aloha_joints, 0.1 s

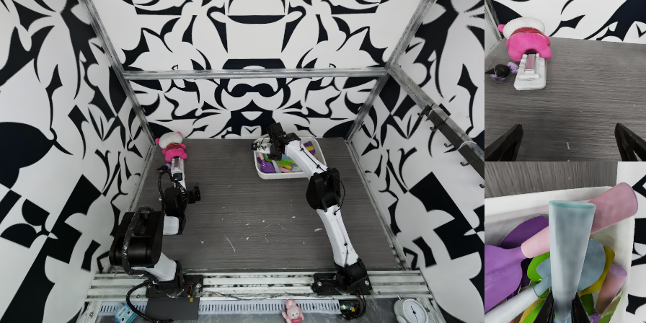R joints 23 147 140 -52 8 -64, 580 -97 84, 51 6 -86, 86 -13 50, 18. L joints 1 90 20 48 1 -4, 386 310 82, 92 1 -38, 3 -100 6, 95. Camera -118 63 895, 62 -1 -78, -1 -100 0
[0.016, 1.566, 0.356, 0.840, 0.016, -0.062, 1.00, 0.394, 2.574, 2.447, -0.913, 0.139, -1.117, 0.19]

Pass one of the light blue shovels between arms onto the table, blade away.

[0.016, 1.566, 0.356, 0.840, 0.016, -0.062, 1.00, 0.393, 2.522, 2.369, -0.869, 0.149, -1.114, 0.00]
